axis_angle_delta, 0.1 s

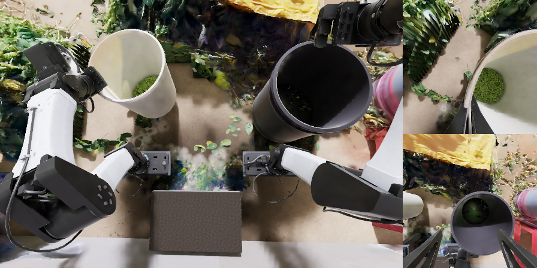R 271 -282 486, 43 -1 -90, -2 -100 0, 95. L 258 358 292, 47 20 -86, 52 -85 9, 6. Camera 1 -15 864, 15 5 -99, 1 -100 -5

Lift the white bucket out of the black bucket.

right position: -0.3 -1.5 -0.8; rotation: 0.08 -0.87 0.48 1.1; gripper: 8.6
left position: 2.2 1.1 0.5; rotation: -0.62 -0.33 -0.71 8.5; gripper: 0.0
